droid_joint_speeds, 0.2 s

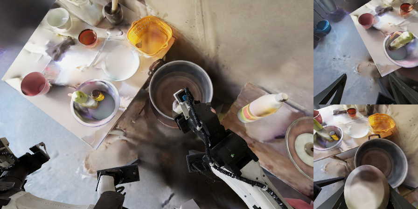R joints 27 51 59 -51 3 2, 239 -114 254, 66 29 -69, 41 -91 1, 61. L joints 68 66 77 -67 26 40, 169 451 284, 59 30 -75, 37 -93 -8, 93. Camera 131 -33 826, 23 1 -97, -16 -99 -5

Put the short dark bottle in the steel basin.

[0.57, 0.56, 0.20, 0.36, 0.01, 0.03, 0.78, 0.00, 0.00, 0.00, 0.01, -0.01, 0.00, 0.00]
